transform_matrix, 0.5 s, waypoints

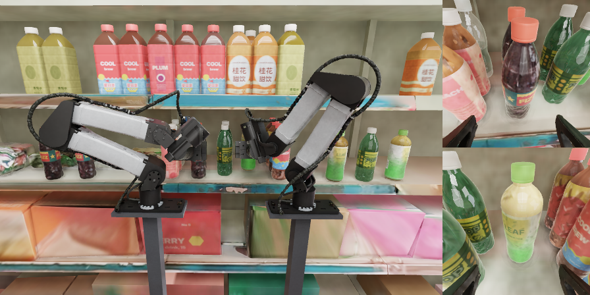R 259 -97 120, 97 2 -26, 3 -100 1, 87. L 179 126 136, 95 -8 -30, -7 -100 5, 87. Camera -654 8 391, 96 1 -28, 1 -100 0
right matrix: 0.257 0.027 0.966 0.259 0.013 -1.000 0.024 -0.097 0.966 0.007 -0.257 0.120; gripper: 0.087
left matrix: 0.306 -0.070 0.950 0.179 0.021 -0.997 -0.081 0.126 0.952 0.045 -0.303 0.136; gripper: 0.087

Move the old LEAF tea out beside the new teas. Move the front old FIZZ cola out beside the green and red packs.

right matrix: 0.206 0.006 0.979 0.268 -0.004 -1.000 0.007 -0.099 0.979 -0.005 -0.206 0.127; gripper: 0.086
left matrix: 0.305 -0.070 0.950 0.179 0.023 -0.996 -0.081 0.126 0.952 0.046 -0.303 0.136; gripper: 0.086
